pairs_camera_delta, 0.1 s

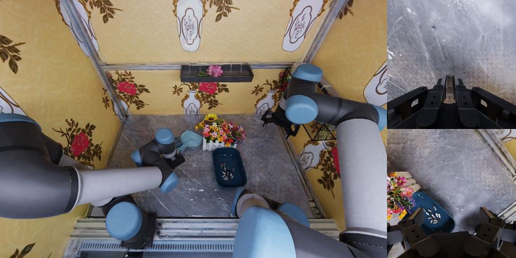R 361 14 712, 3 65 76, 74 50 -45, 85. L -117 211 903, 2 64 77, -83 44 -34, 10. Camera 880, -2 -64 -77

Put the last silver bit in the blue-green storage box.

L: position x=+106 y=-18 z=-18 rotation rx=+0.0 ry=+0.0 rz=+0.1 grip=-10
